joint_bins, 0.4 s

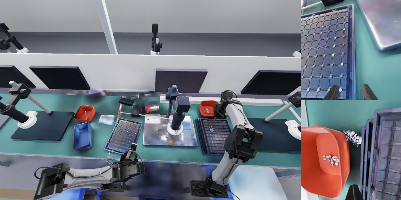R joints -14 115 98 -52 6 75, 452 -432 114, 31 -18 -93, -95 -1 -31, 0. L joints -76 58 17 -27 -49 -48, 172 169 57, 80 -3 -60, -20 -96 -21, 33. Camera -44 27 890, 62 4 -78, 5 -100 -1

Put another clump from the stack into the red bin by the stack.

127 141 123 145 124 127 0 128 128 128 128 128 128 93
